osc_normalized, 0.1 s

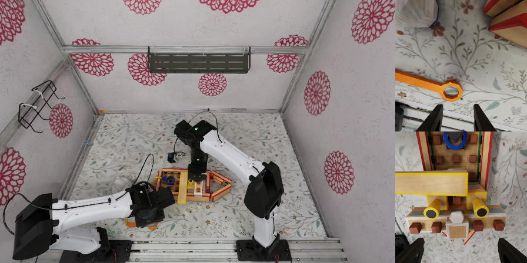R 259 -57 174, 3 3 -100, 100 -7 3, 91. L 105 124 56, 9 4 -99, 32 -95 -1, 38. Camera -130 -65 890, 63 1 -77, 0 -100 -1

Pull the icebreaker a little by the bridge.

[0.000, 0.000, 0.000, 0.000, 0.000, 0.000, -0.99, -0.003, 0.013, 0.013, -0.009, 0.017, -0.106, 0.16]
